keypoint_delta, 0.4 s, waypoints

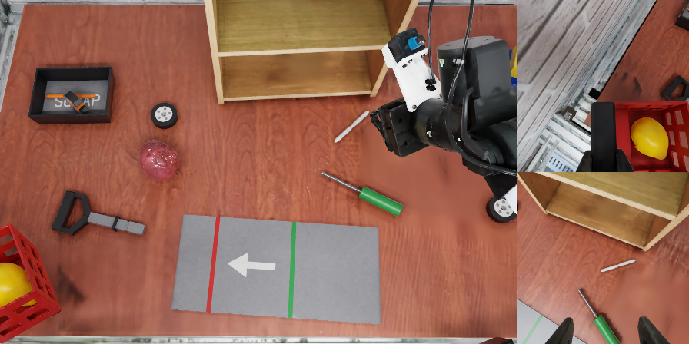R 194 605 338, -27 77 58, 91 0 42, 50. L -463 573 85, -31 84 45, 85 3 53, 18. Camera 855, 0 93 37, 100 0 0

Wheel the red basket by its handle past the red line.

R500500500496500498504500502 L481510507482475524511478544
